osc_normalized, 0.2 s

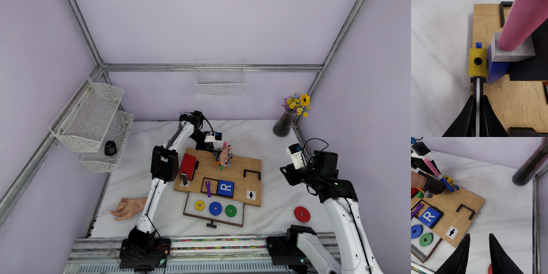R 253 -283 219, 68 22 -70, 31 -95 0, 30. L 452 16 80, -13 -61 -79, -98 21 -1, 16. Camera -119 71 883, 63 -2 -77, -2 -100 1

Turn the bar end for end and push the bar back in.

[0.000, 0.000, 0.000, 0.000, 0.000, 0.000, 0.37, 0.000, 0.000, 0.000, 0.000, 0.000, 0.000, 1.00]
